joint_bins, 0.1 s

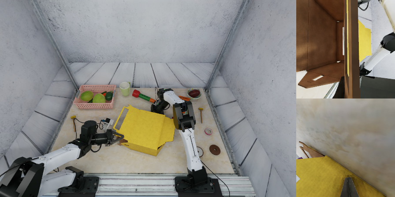R joints 16 146 121 -71 -38 17, 419 -81 26, -25 57 -78, -14 -82 -55, 0. L joints -20 65 18 17 50 -54, 214 89 140, 26 -91 -33, -10 -36 93, 2. Camera -145 -56 875, 66 0 -75, 0 -100 1

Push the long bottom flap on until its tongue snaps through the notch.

128 128 129 128 128 128 0 128 128 128 128 128 128 0
